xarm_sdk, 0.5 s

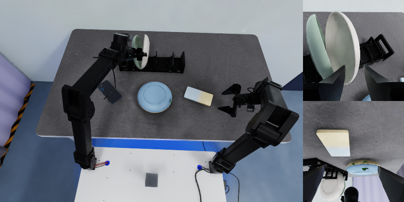R 311 -346 112, 26 65 -71, -93 37 0, 91. L 536 81 200, 63 -51 -59, -39 -86 33, 31. Camera -99 11 882, 46 0 -89, 3 -100 1
right.set_servo_cartesian([310.7, -346.1, 111.8, 179.9, 44.6, -111.6])
right.set_gripper_position(842)
left.set_servo_cartesian([535.7, 80.6, 200.2, 150.9, -47.4, -1.9])
left.set_gripper_position(285)

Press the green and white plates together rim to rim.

right.set_servo_cartesian([310.6, -346.1, 111.8, 180.0, 44.5, -111.6])
right.set_gripper_position(850)
left.set_servo_cartesian([505.3, 90.9, 185.1, 158.9, -57.1, 3.3])
left.set_gripper_position(850)
